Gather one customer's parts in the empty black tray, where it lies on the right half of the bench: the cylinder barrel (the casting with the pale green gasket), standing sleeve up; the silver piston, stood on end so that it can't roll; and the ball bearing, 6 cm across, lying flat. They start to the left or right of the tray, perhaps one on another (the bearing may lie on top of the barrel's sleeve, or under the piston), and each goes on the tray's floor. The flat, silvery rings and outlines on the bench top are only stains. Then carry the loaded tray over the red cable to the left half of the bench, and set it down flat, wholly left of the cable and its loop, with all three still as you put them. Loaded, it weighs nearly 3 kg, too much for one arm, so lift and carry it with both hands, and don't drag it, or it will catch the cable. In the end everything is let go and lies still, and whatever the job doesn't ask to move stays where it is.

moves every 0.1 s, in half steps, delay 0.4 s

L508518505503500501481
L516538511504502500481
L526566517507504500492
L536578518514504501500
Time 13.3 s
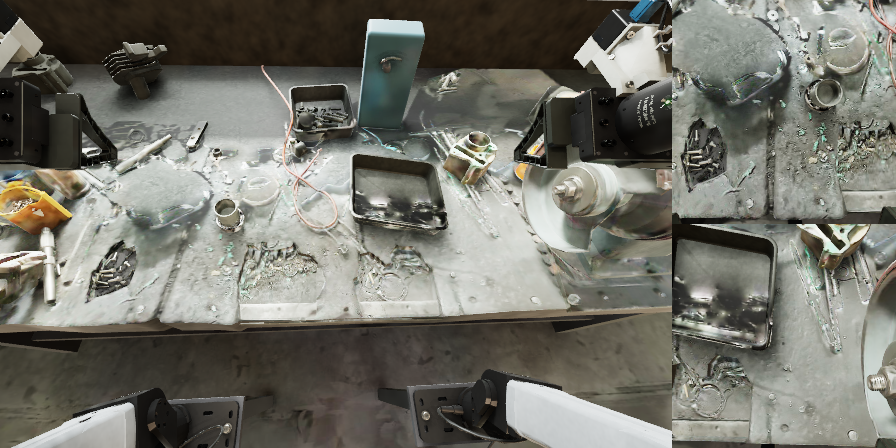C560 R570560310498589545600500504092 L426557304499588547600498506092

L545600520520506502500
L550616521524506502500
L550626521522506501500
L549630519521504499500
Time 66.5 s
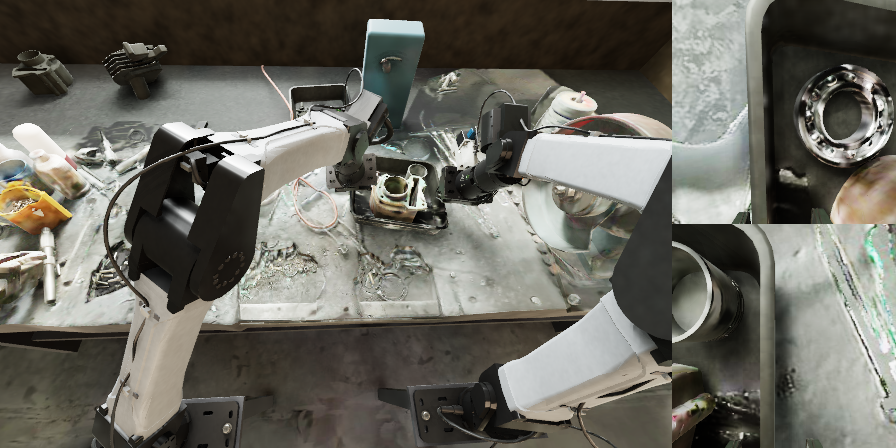C560 R565625341491592538599511497030 L514626349519592535598480499029

R488528496494496501500 L484522489493498500500
R488528496492496502500 L485520490493498500500
R490522495494496501500 L486514492493498500500
R492512498 L492506498
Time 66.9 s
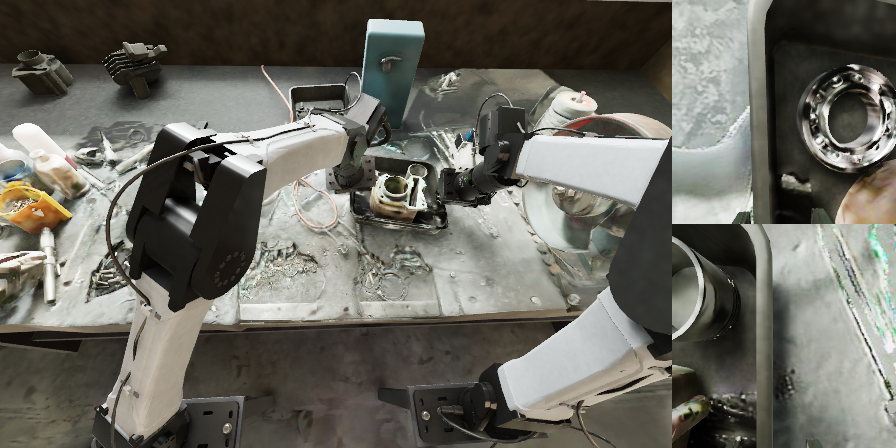C560 R565626342491592538599511497030 L514627349520592535598479499029

R496502500 L497504495
L500502496
L500502496
hold
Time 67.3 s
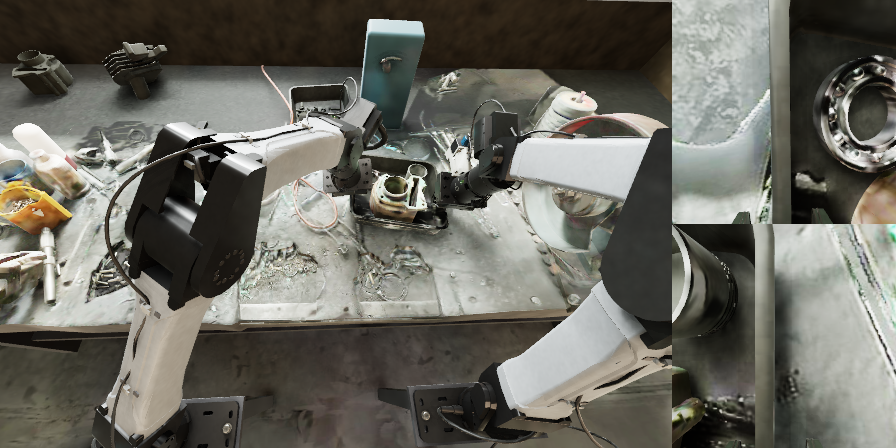C560 R564629341490593535599511498030 L512629349519593532598479500029

hold
hold
R498500501500500500470 L502500499500500500470
R500500500500500500470 L500500500500500500470
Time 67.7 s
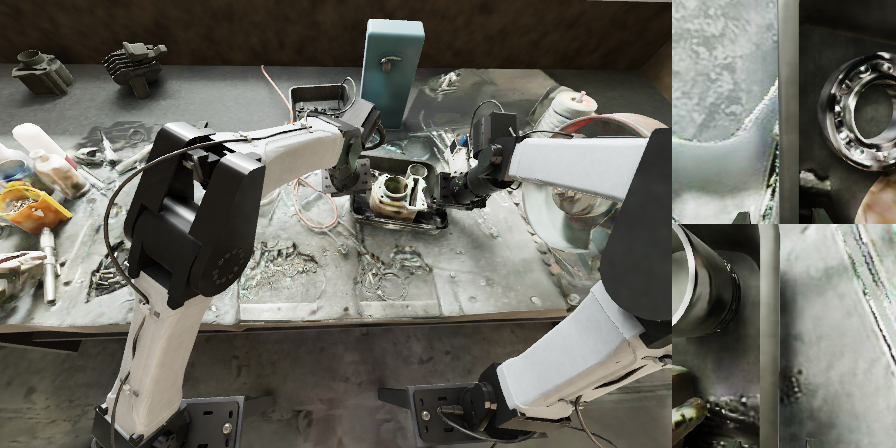C560 R564630341490593535599512498030 L512629348520593532598479501029

R500500500499500498492 L497502499501500502492
R503500501500496496494 L497502499502500503494
R503500501500496496494 L497502499502500503494
R503500501500496496494 L496502500502500503494
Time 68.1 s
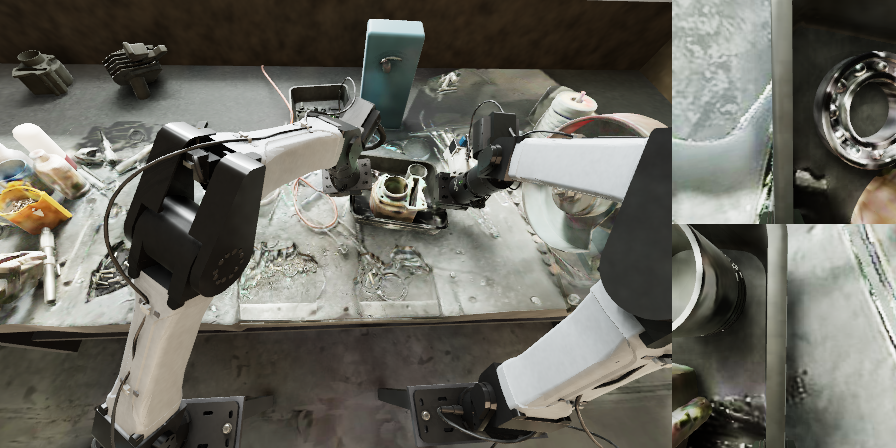C560 R563630341488593535599514497007 L513629348521593531597477501007

R503500501500496496494 L496502500
L496502500
L494502501
L494502501
L494502501
L494502501
L494502501
L494502501
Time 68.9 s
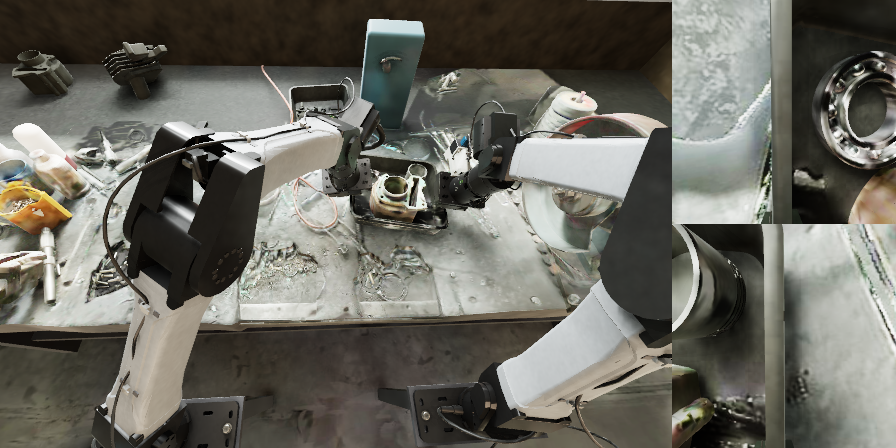C560 R563630341488593535599514497007 L513629348522593531597477501007

L496502500
L496500500
L494502501
L494502501
L496500500
L497502502
R504486507 L496488509
R506474513 L498474515
R509452527 L504450530
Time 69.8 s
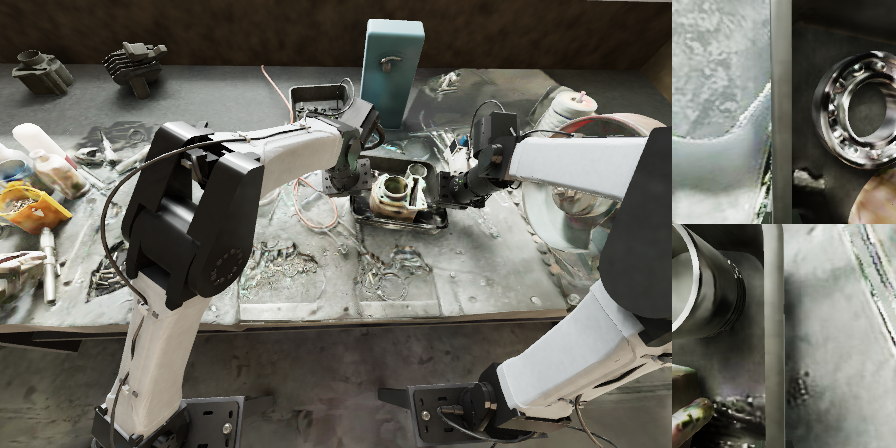C560 R563629341488593535599514498007 L513629348522593531597477502007

R514430538507502496494 L507430543
R516406553512502497494 L510406555509502499494
R519384566517502497494 L512386570514502496493
R518390564523502496494 L512390570521502492493
R517398560530502496494 L511398565529502490493
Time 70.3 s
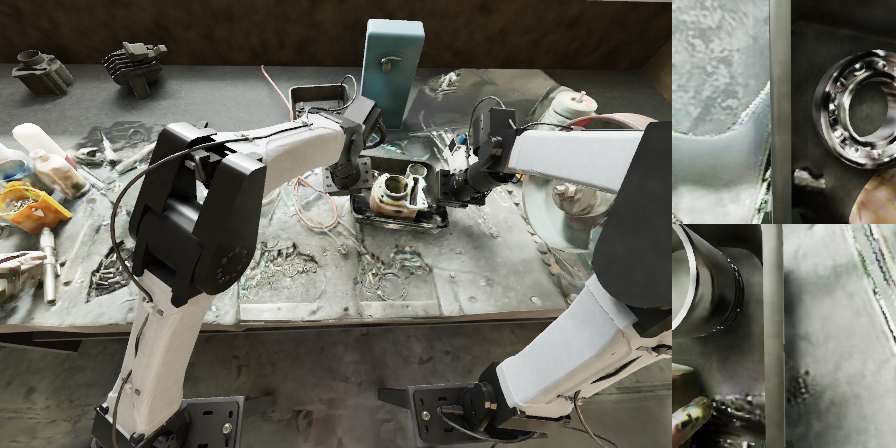C560 R563629341487595528599514498008 L512628348518595527598480503007

R515402556533502497494 L508402560532502490493
R514402555533502497494 L506400557530502491493
R514402555533502497494 L506400557530502491493
R514402555533502497494 L506402557532502490493
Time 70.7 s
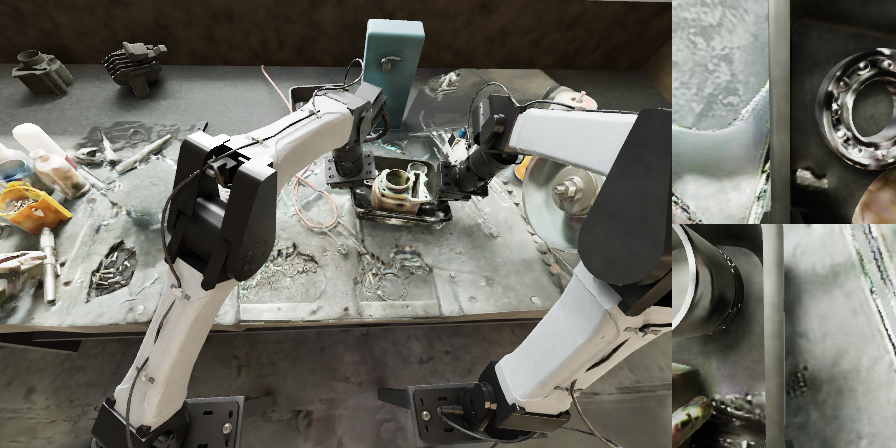C560 R564627342487597521599514496008 L513627349516597519598483504008

R512406551531502498494 L504404554530500491493
R511416542529502499494 L504412545526502493493
R509428530523502500494 L502420534523502496493
R506442517519504500494 L503436524517502494493
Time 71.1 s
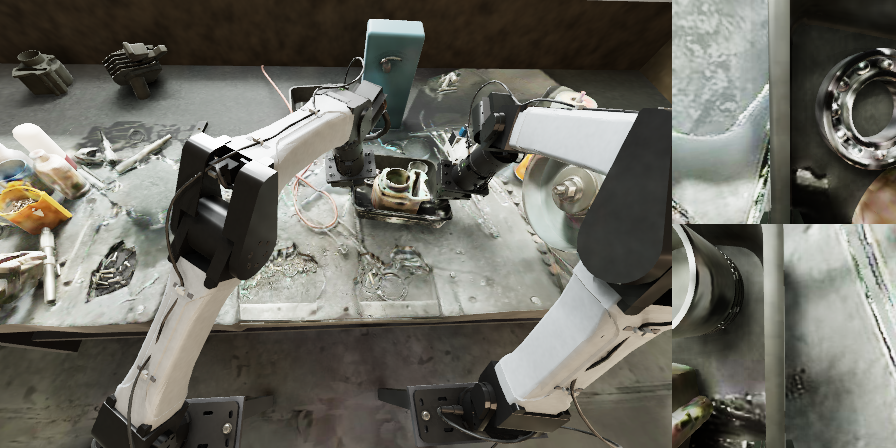C560 R564626343488597522599513497008 L513626350517597520598482504008

R503456510513502502494 L501450513511502496493
R501466506510502501494 L500460507510500497493
R500474504508502502494 L499466505508500498493
R500484504 L498476501
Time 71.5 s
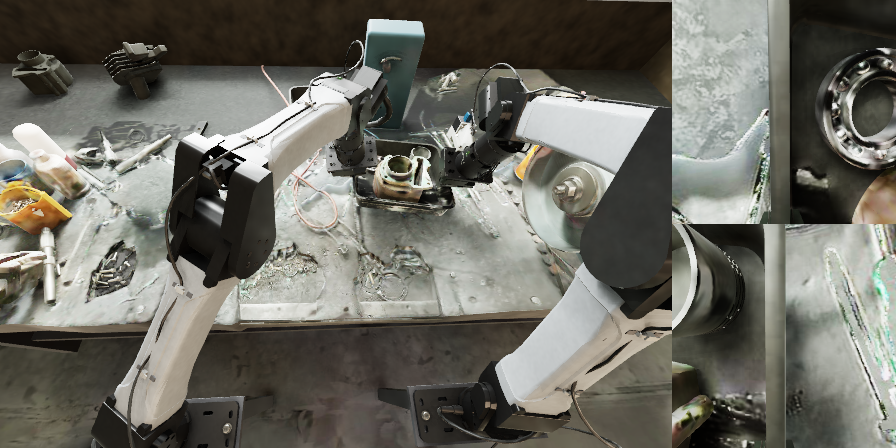C560 R565620348489595529599512498008 L514620355518595527598480502008

R501496502 L497488499
R501506502
R502510499 L501504497
R502510499 L500504496
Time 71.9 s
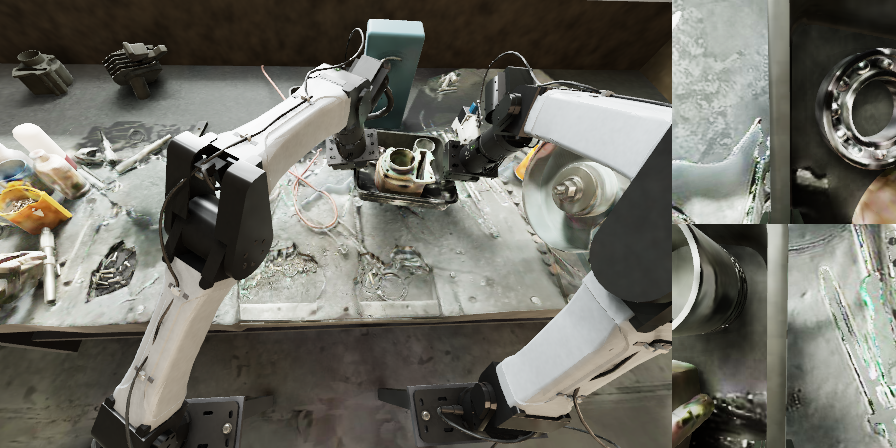C560 R565615349489593534599512499008 L514615356520593531598479500008

R502510499 L501504497
R502510499 L501504497
R502510499 L500504496
R502510499 L500504496
R502510499 L500504496
R502510499 L500504496
R502510499 L501504497
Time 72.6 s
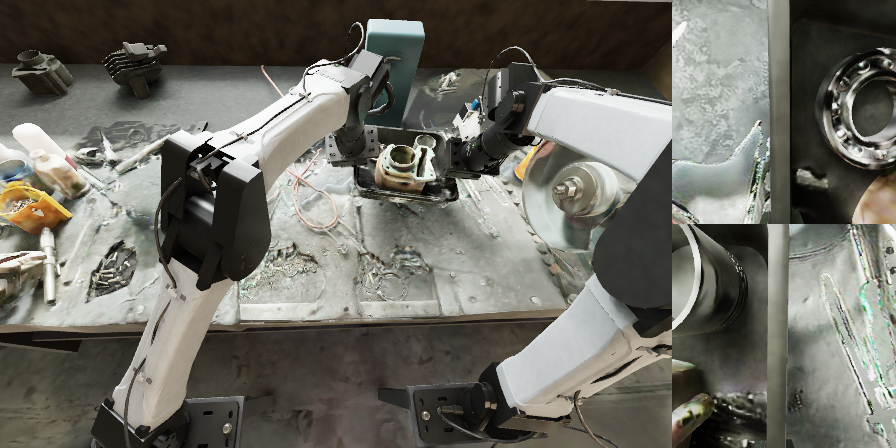C560 R565614349489593535599513499007 L514615356519593532598480500008

R482506494 L484502493
R463504489497500499494 L468500489
R436500483 L440494482
R420496476 L422490479
R441496475497506499494 L441488484
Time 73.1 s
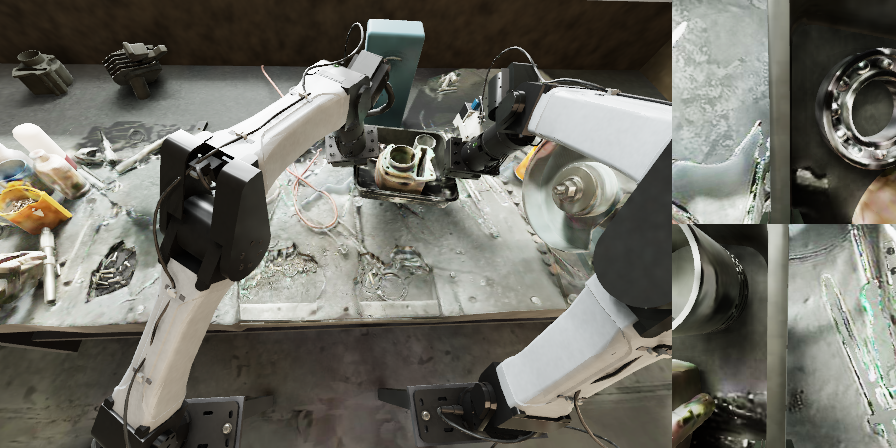C560 R565614349488593535599513499007 L514615356520593532598479500008

R446488472499508498494 L449484484499506498493
R446482469501508495494 L452482482500508496493
R438482463501508495494 L443482476500508496493
R428484462500508496494 L432484476498508497493
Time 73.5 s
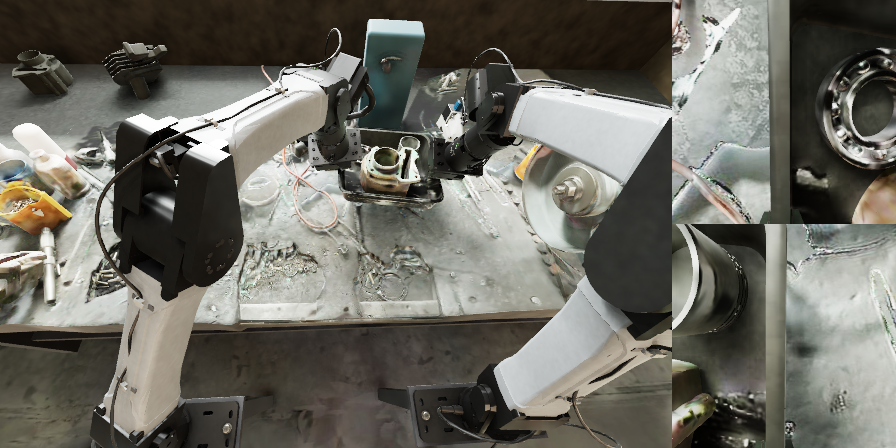C560 R552615348484593533599516502007 L501615353516594531598481504008

R426488463500508496494 L428488478498508497493
R427492464499508494494 L431492479500508496493
R458496469499508491494 L463500485499508494493
R460498468499510491494 L466502486499508494493
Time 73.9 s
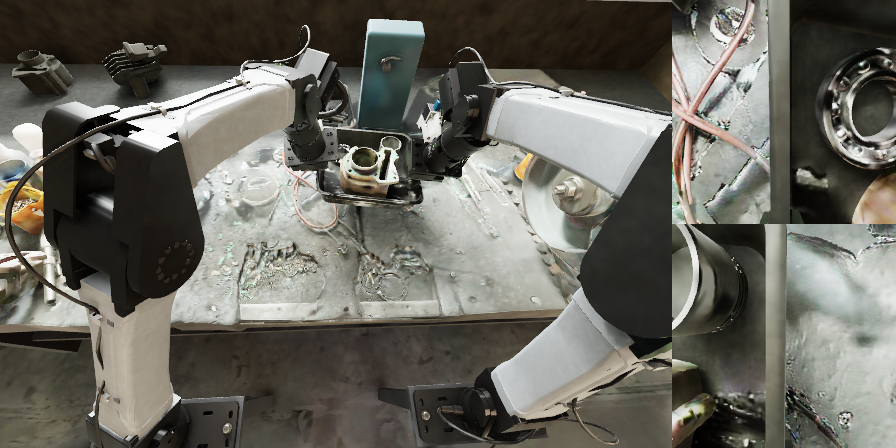C560 R541612345483593533599517502007 L490612350516593532598482504008

R455498469499510491494 L461502486500510493493
R441500463500510493494 L445502482499510494493
R459500471500510493494 L460500487500510496493
R457500472500510493494 L461500489500508496493
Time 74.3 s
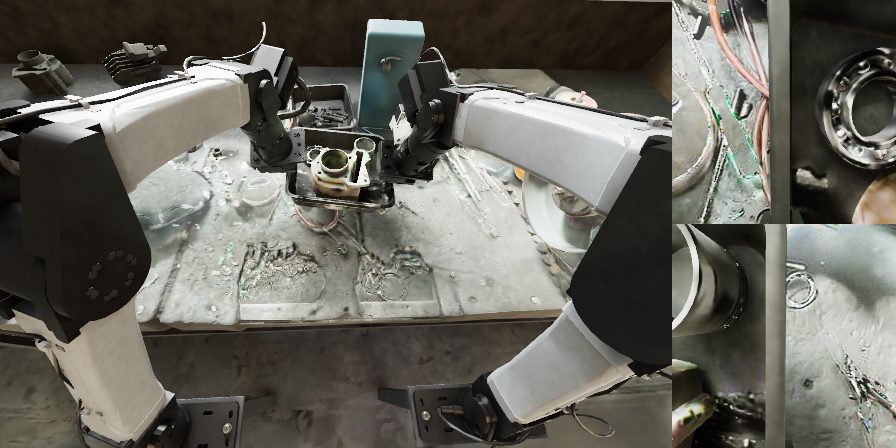C560 R528611342482593533598518503007 L477610347515594532598483505008

R452502471501508490494 L458504488499508494493
R441502468501508490494 L444506485500508493493
R461502477501510490494 L462504490500508493493
R456502482501508490494 L459504494500506493493
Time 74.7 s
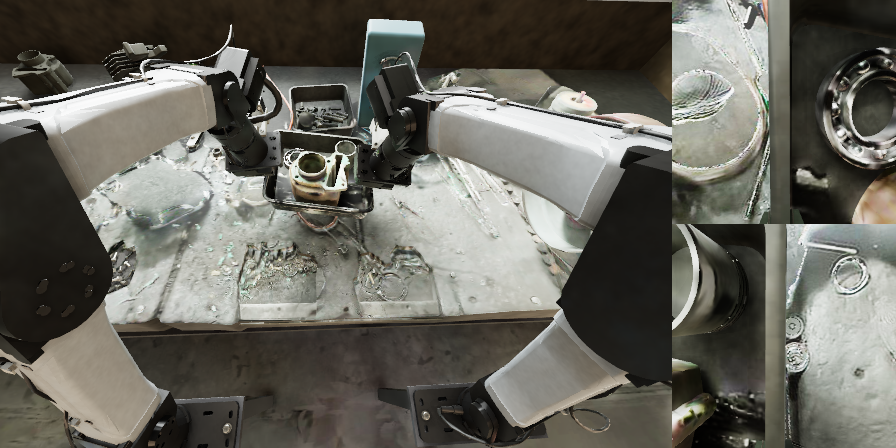C560 R517611339481592533598519502007 L466610344514594532599484504008

R449502484503506489494 L452504498501506495493
R434504484503506489494 L438506493501504495493
R452510489500506488495 L453508496
R450518486497508488495 L450514495
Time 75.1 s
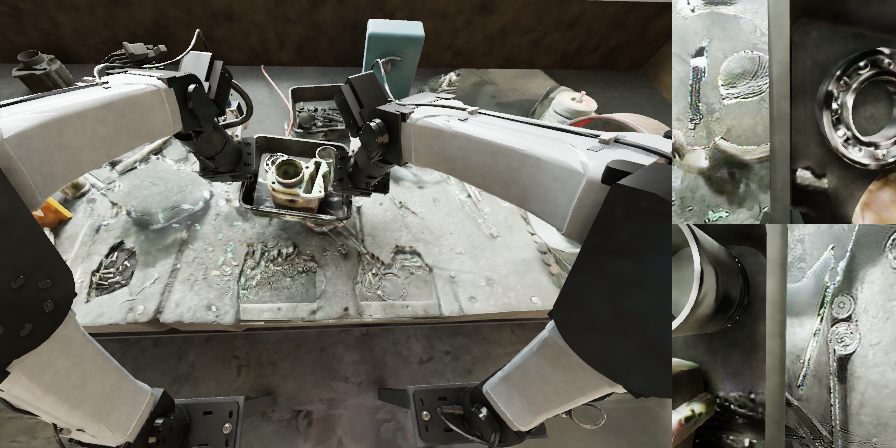C560 R507611334481592533598520501007 L456609340515594531599484503008

R445520482497508488495 L450518495498506497493
R434520479499508487495 L437518492500506496493
R451518485500508488495 L453514496501506497493
R450516483500508488495 L451510497501506497493
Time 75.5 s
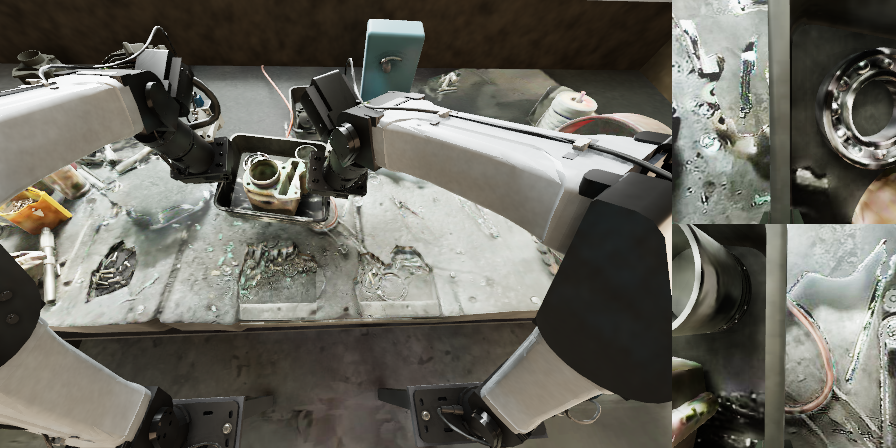C560 R497609332480592534598521502006 L446608338515593532598483503008

R446514481500508488495 L451510499501508497493
R435514481502508487495 L438510498502508496493
R454518486502508487495 L453510500502508499493
R452518482502508487495 L453510500502508499493
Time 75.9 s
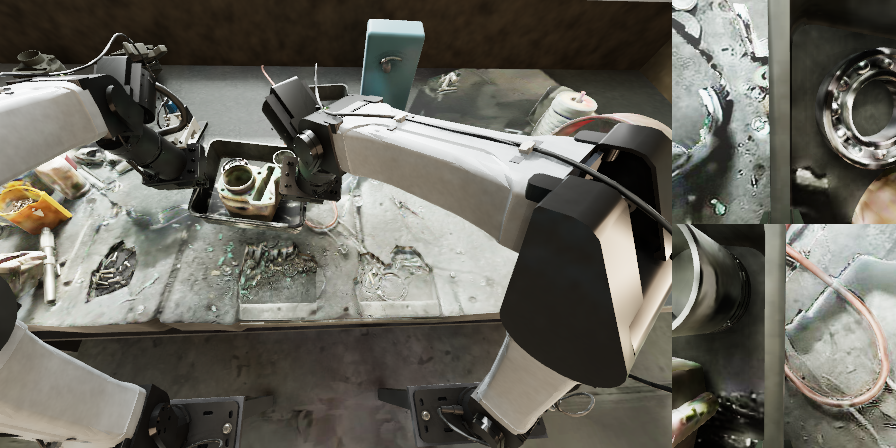C560 R486610329479592533598521502006 L435609334515594531598483504008

R447514483502508487495 L452510501502508496493
R436514483503510486495 L437510500504508495493
R452516487504510488495 L455510506503510498493
R453520484505510490495 L454512509503512498493
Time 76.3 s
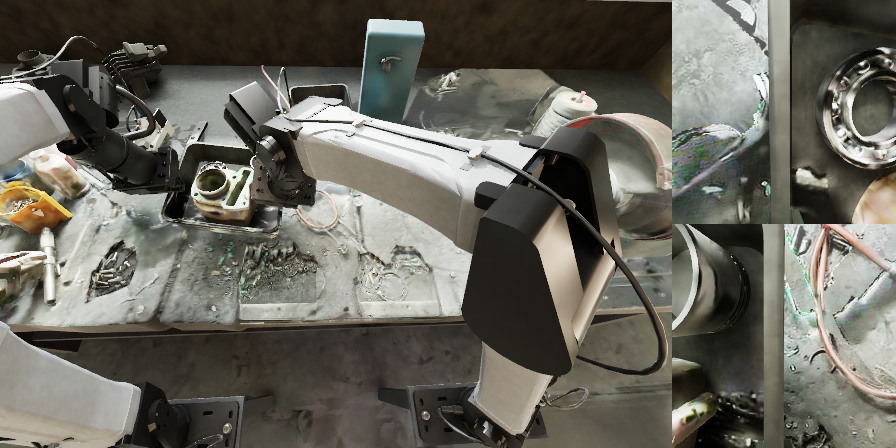C560 R475610326479592532598522502006 L424608331514594531598483505008

R450518483506510487495 L453512512505512497493
R438518486506510487495 L443514513507512496493
R442542488507512489495 L446538519507514496493
R458564493507516489495 L460556526505518497493
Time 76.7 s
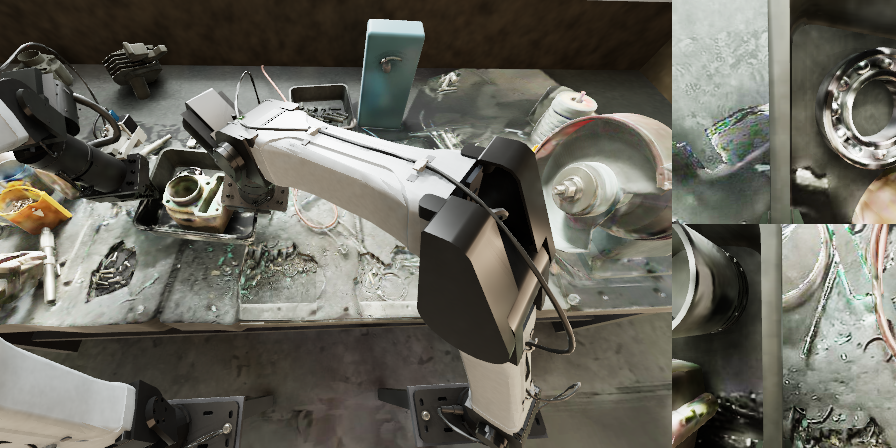C560 R464610323478593531598522503006 L413609327513594530599484507008

R481570495506518487495 L482566536505520492493
R502572499504516484495 L505576539504518491493
R514568501506514482495 L519574535503516489493
R518566499506512482495 L524570532504516488492
